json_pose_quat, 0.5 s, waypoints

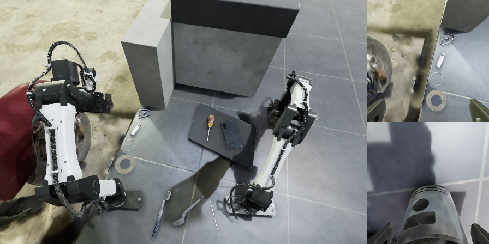R 435 -467 48, -4 2 -100, -36 -93 0, 86. L 272 327 327, 50 1 -86, 0 -100 0, 94. Camera -144 -11 906, 52 3 -85, 5 -100 -1
{"right": {"position": [0.435, -0.467, 0.048], "rotation": [0.004, -0.983, 0.182, 0.023], "gripper": 0.086}, "left": {"position": [0.272, 0.327, 0.327], "rotation": [0.003, -0.965, -0.002, -0.261], "gripper": 0.094}}

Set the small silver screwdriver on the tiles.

{"right": {"position": [0.429, -0.417, 0.128], "rotation": [-0.007, -0.985, 0.169, -0.028]}}
